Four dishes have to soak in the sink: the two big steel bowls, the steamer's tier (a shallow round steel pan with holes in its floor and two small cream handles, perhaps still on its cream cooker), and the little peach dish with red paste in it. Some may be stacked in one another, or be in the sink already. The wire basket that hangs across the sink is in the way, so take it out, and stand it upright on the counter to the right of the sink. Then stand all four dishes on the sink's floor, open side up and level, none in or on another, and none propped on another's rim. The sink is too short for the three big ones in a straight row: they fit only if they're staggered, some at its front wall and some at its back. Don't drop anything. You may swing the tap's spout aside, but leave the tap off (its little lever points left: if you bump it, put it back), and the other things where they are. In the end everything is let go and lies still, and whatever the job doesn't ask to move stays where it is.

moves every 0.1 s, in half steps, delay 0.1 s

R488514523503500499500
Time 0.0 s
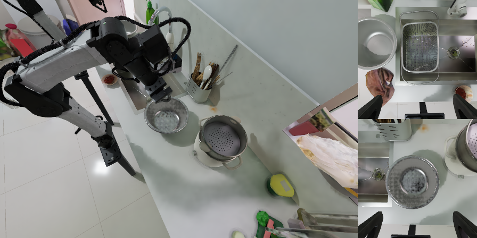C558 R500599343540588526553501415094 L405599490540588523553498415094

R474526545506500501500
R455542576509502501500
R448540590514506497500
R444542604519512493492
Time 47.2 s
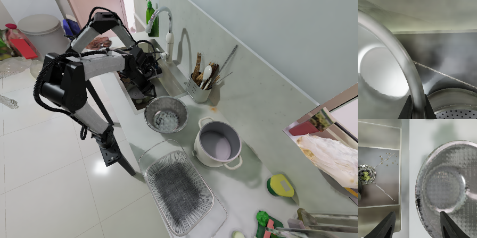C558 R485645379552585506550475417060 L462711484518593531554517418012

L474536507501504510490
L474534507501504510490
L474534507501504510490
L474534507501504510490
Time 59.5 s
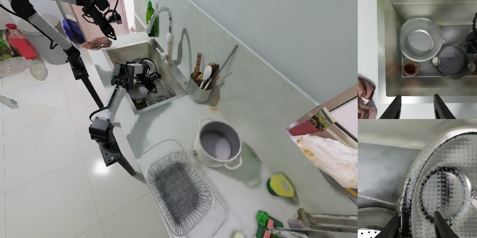C558 R478713446551586503551472418044 L410641490537590523552500415043

R443314486511496502500
R478320456510494504500
R503332443510492506500
R519348427511488509500
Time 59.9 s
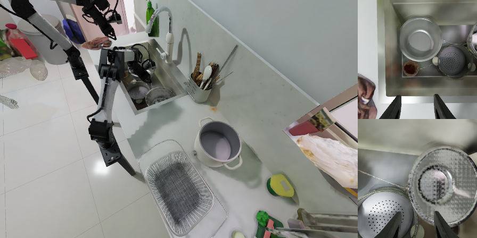C558 R470685443552585509554476419044 L410641490537590523552500415043

R529358426515484514500
R506394412517476518500
R479428402520470522500
R462442410518466523500
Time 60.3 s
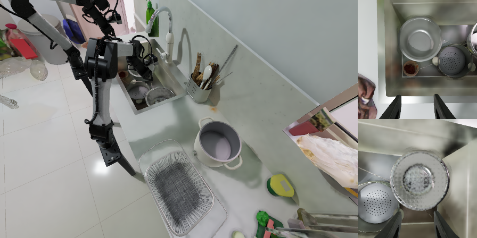C558 R475665426547587514558481421044 L410641490537590523552500415043

R461436433520466522500
R476424464521470520500
R483420471517474518500
R485434479511478516500
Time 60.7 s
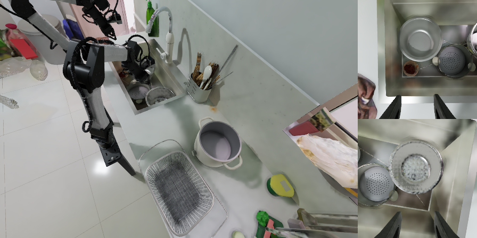C558 R472655411538589525568491427044 L410641490537590523552500415043

R481452474505480515500
R479478477499484513500
R479492485497488512500
R480498490498490511500
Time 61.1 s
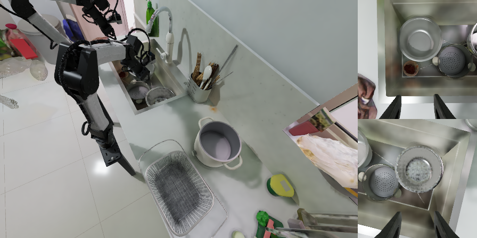C558 R472647409534589531572497431044 L410641490537590523552500415043

R481498493499492509500
R484496495502494508500
R484496495502494508500
R488496497500496507500
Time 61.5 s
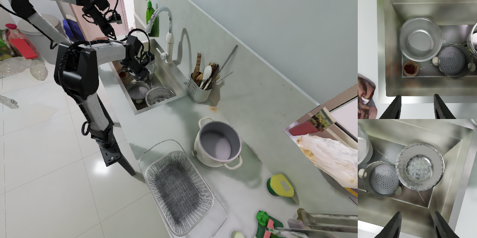C558 R471647408531590531574497432044 L410641490537590523552500415043

R492494497
R496496500
R499496502
R502494504
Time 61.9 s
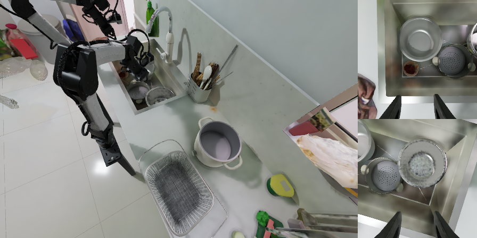C558 R470648407528591531575499434044 L410641490537590523552500415043

R502494504
R502494504
R502494504
R502494504
R502494504
R502494504
R502494504
R502496504
R501496503
hold
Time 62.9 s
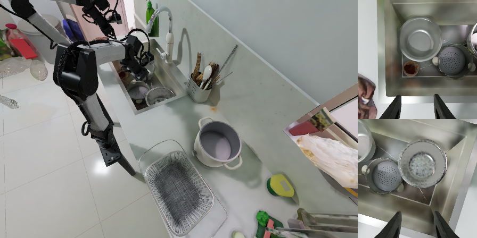C558 R470647408528591531575499434044 L410641490537590523552500415043

hold
hold
hold
hold
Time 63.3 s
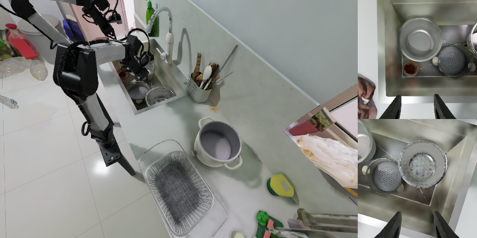C558 R470647408528591531575500434044 L410641490537590523552500415043

hold
hold
hold
hold
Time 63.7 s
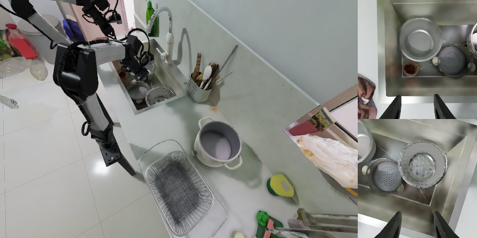C558 R470647408528591531575500434044 L410641490537590523552500415043

done
